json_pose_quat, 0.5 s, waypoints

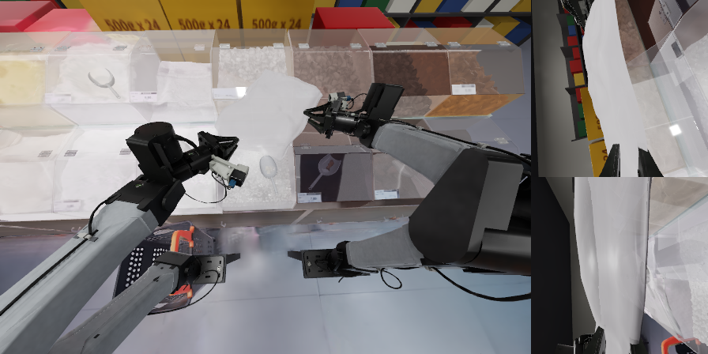R 427 -152 230, 48 85 -19, -5 -19 -98, 18. L 324 72 234, 67 -68 -29, -17 24 -96, 14. Camera 52 -1 570, 43 -3 -90, -4 -100 1
{"right": {"position": [0.427, -0.152, 0.230], "rotation": [0.611, -0.751, 0.179, -0.177], "gripper": 0.018}, "left": {"position": [0.324, 0.072, 0.234], "rotation": [0.237, -0.289, 0.749, -0.547], "gripper": 0.014}}

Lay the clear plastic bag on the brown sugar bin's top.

{"right": {"position": [0.427, -0.152, 0.229], "rotation": [0.611, -0.751, 0.181, -0.175], "gripper": 0.014}, "left": {"position": [0.321, 0.074, 0.235], "gripper": 0.050}}
